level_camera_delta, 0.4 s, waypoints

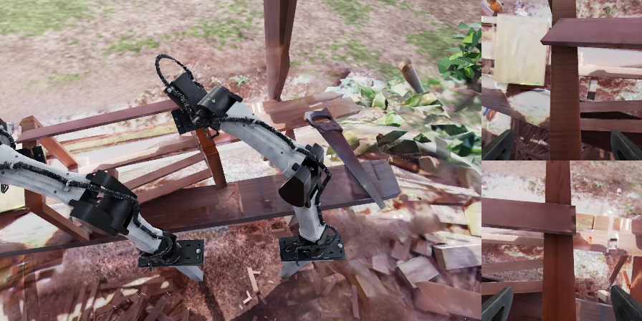R -127 614 513, -23 75 63, 92 -4 38, 93. L -573 608 338, -35 81 48, 91 15 40, 94. Camera 914, 0 86 50, 100 0 0

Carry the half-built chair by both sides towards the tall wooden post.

R490521515499499500493 L495516510500499501490
